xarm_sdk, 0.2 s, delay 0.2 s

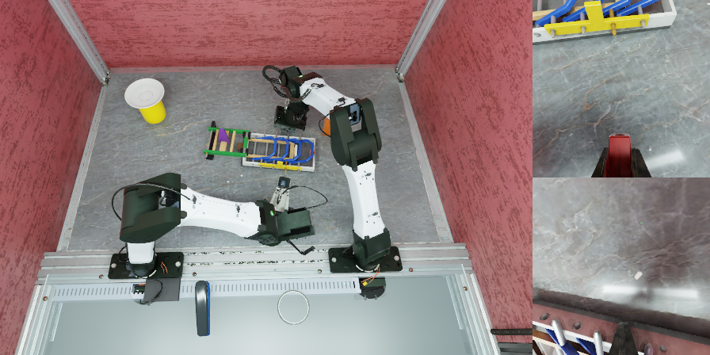R 431 -96 30, 3 26 -97, -13 -96 -26, 0. L 140 -68 59, 62 -16 -76, -25 -97 -1, 17. Camera -195 -17 917, 46 -2 -89, -3 -100 0
right.set_servo_cartesian([431.1, -96.1, 29.5, -164.9, 0.1, -7.6])
right.set_gripper_position(0)
left.set_servo_cartesian([140.0, -68.1, 59.2, -179.4, -40.1, -15.2])
left.set_gripper_position(142)

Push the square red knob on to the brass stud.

right.set_servo_cartesian([431.2, -96.0, 29.4, -164.9, 0.1, -7.6])
left.set_servo_cartesian([184.9, -78.4, 54.1, -190.1, -39.4, -4.1])
left.set_gripper_position(0)
